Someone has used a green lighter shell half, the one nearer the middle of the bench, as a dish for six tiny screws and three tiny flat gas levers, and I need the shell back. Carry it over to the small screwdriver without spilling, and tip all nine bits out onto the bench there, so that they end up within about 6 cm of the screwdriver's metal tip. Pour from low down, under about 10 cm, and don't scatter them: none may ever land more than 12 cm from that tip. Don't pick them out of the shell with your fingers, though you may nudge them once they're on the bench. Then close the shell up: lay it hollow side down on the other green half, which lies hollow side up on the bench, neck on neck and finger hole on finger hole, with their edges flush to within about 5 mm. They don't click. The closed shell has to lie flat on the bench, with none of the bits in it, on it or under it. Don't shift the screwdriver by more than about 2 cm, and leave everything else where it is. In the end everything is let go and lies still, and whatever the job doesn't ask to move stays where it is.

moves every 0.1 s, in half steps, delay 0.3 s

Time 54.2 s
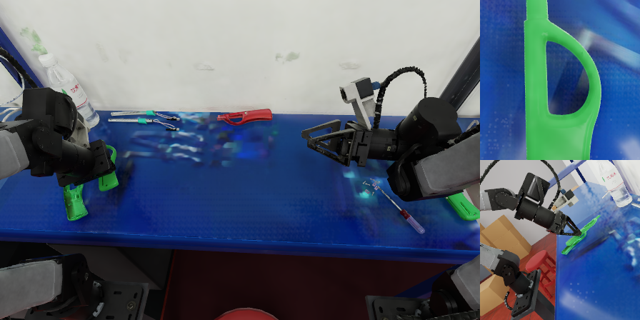C552 R529594336401496511506557582069 L420626340498589545595487530035

R500500506 L471506487494486508500
R500500506 L472506485494486508500
R500500506 L476508487493486507500
R500500506 L479508487493486507500
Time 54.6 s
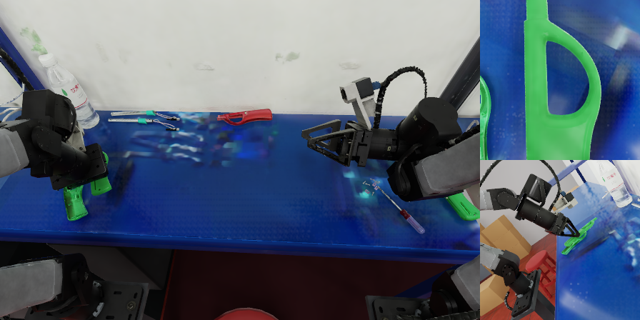C552 R529594336401495511506557582069 L416627338491591541594494535035

R500500506 L478510485491486505500
R501500504 L482506490496488504500
L486504491497490503500
L489502494499492501500
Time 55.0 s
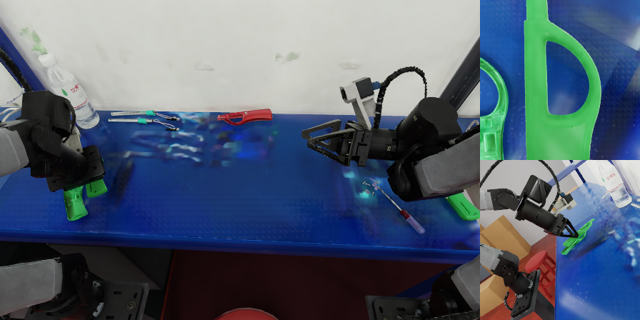C552 R529594336401495511507557582069 L414628337486591539593498538035

L492502494497492500500
L492502494497492500500
L492502494499492499500
L492500494500492500500
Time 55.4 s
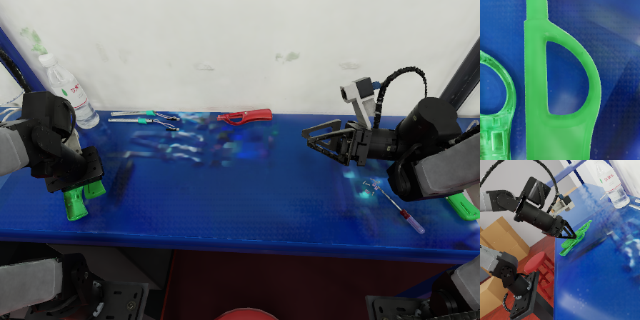C552 R529594336401495512507557582069 L413628336484591537592500539035

L493500496500492500500
L493500496500492500500
L493500496500492500500
L493500496500492500500
L493500496500492500500
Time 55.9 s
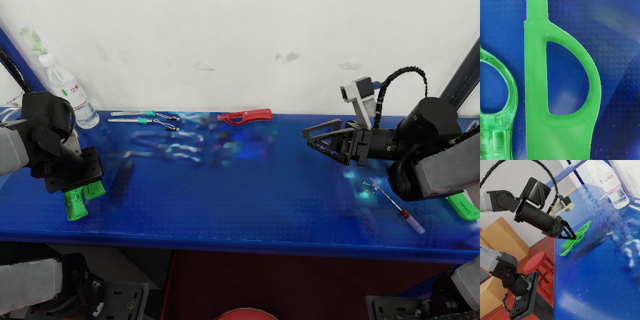C552 R529594336401495512507557582069 L412628336484592537592500539035

L493500496500492500500
L494500497500494500500
L496500496
hold
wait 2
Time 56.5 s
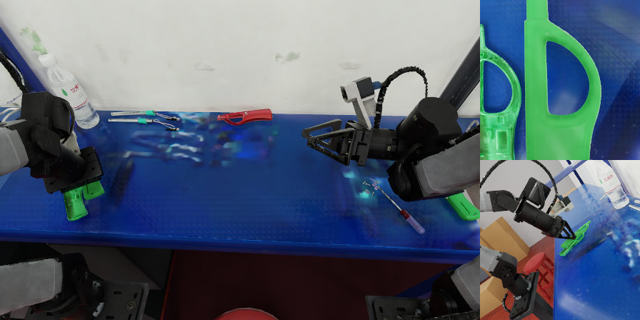C552 R529594336401495512507557582069 L412628336483592537591500541035

L492502491
L483504488
L468508475500500497500
L462514467
L475516471499508496500
L486518480499512496500
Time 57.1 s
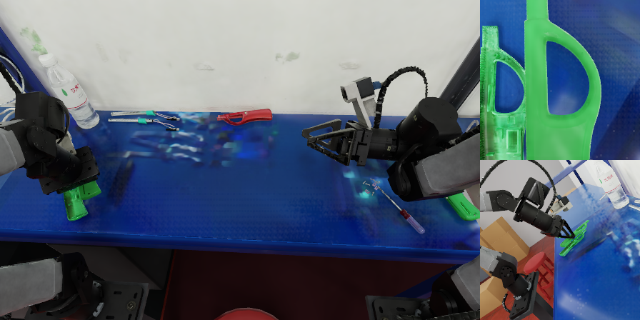C552 R529594336401495512507557582069 L409628335482591537589500545035

L492518486500514494500
L490518484500512494500
L495520491501512496500
L503520500504514496500
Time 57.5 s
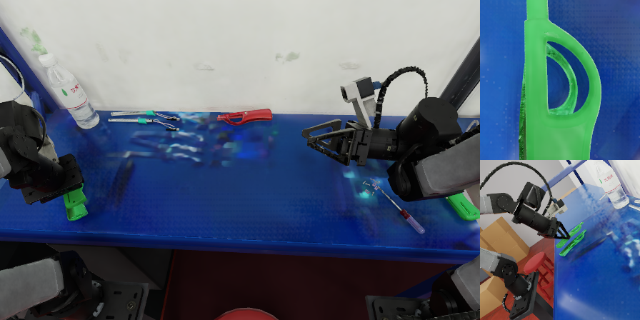C552 R529594336401495512507557582069 L402629330481592535588500548035

L506522503504512496500
L507522504503510497500
L507522507503510497500
L510522507503510497500
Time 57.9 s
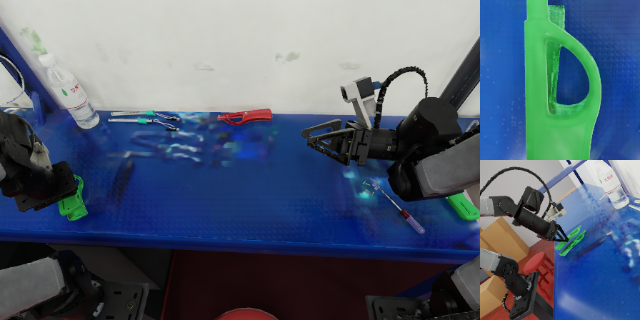C552 R529594336401495512507557582069 L400631327482592534588500547035

L508522506503508497500
L508516506503508497500
L508514506503508497500
L508512506503508497500
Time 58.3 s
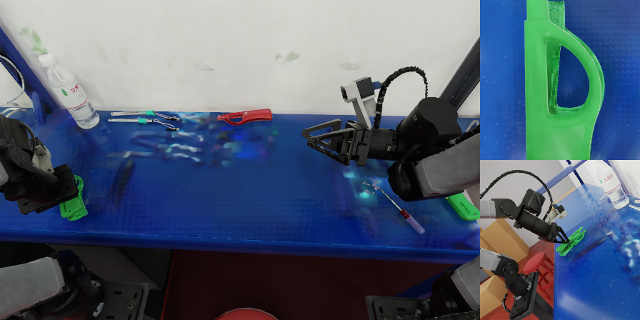C552 R529594336401495512507557582069 L400633327482592535589499546035

L510512504501508496500
L508510503501506496500
L510510502500506497500
L510510502500506497500
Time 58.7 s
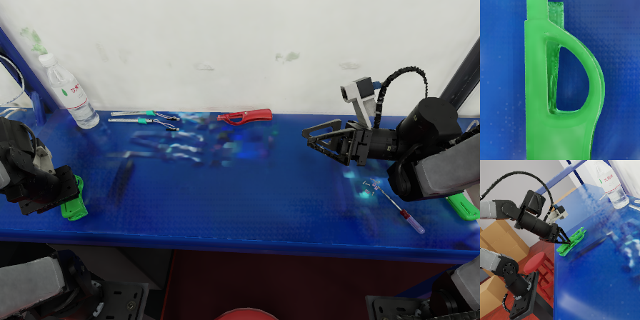C552 R529594336401495512507557582069 L400634328482592536589499546035

L511510503500506497500
L510510502500506497500
L510510502500506497500
L508510503501506496500
L511510503501506496500
L511510503500506497500
L510510502500506497500
L510510502500506497500
L510510502500506497500
L511510503500506497500
L510510502500506497500
L510510502501506496500
L508510503501506496500
L511510503500506497500
L510510502500506497500
L510510502500506497500
L510510502500506497500
L511510503500506497500
L510510502500506497500
L510510502501506496500
L510510502501506496500
L511510503500508497500
L511512503500508497500
L511512503501508496500
L511514503501508496500
L511514503500508497500
L511514503500508497500
L511512503500508497500
L511512503500508497500
L511512503500508497500
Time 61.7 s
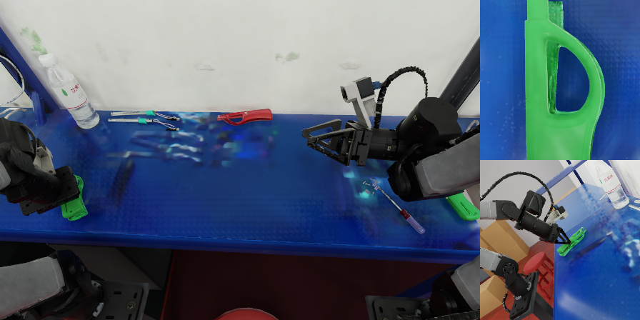C552 R529594336401495512507557582069 L400634328482592536589499546035

L511512503500508497500
L511512503500508497500
L511512500500508497500
L511512500500508497500
L510510502500506497500
L508506503501506496500
L508506503501506496500
L508506503501506496500
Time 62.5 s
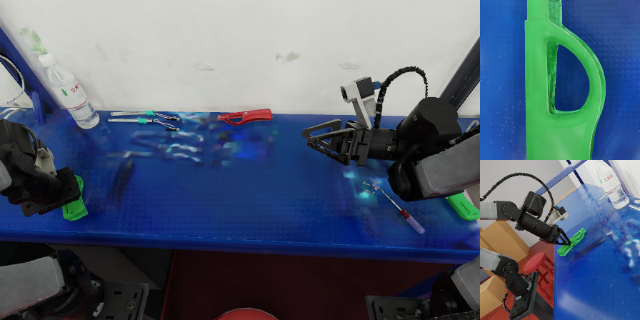C552 R529594336401495512507557582069 L400635327483592536589499545035

L508506503
L508506503
L507506502
L507506502
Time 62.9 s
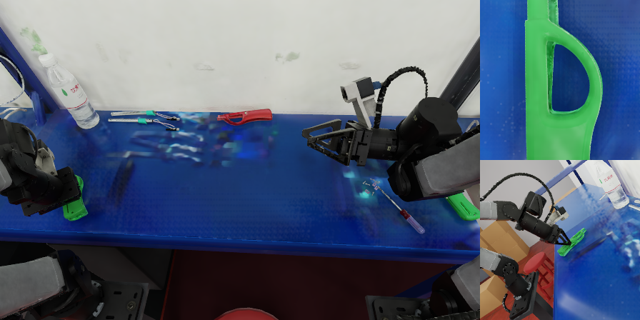C552 R529594336401495512507557582069 L400635328484592536590499544035

L507506502
L507506502
L507506502
L506504503
L504502501
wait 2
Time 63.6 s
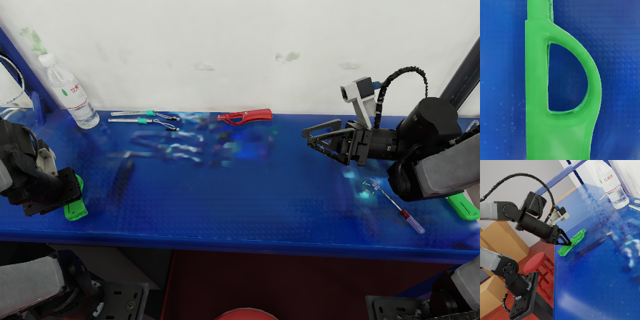C552 R529594336401495512507557582069 L401636328485592537590498543035

hold
L500500500500500500531
L500500500500500500531
L500500500500500500519
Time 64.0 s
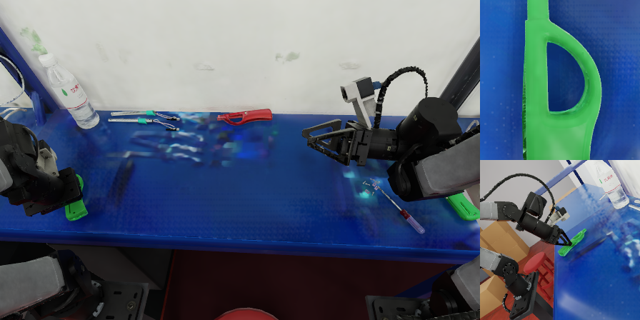C552 R529594336401495512507557582069 L401636328486592537591497542035

hold
hold
hold
L500490500
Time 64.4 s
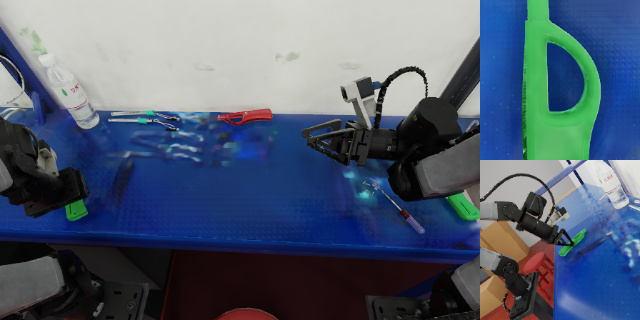C552 R529594336401495512507557582069 L401636328486592537591497542065

L500478500
L501448499
L501418499
L504396493501500504500
L513396476499498504500
L519414459491498503500
L522426454490496501500
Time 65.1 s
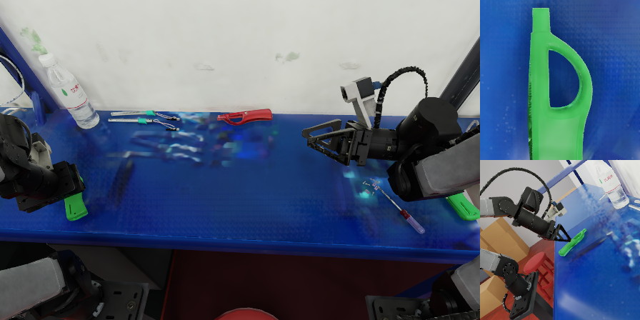C552 R529594336401495512507557582069 L400628329485591539591497542066

L516448459490494501500
L511464465490494501500
L506480475492494500500
L502486482493494501500
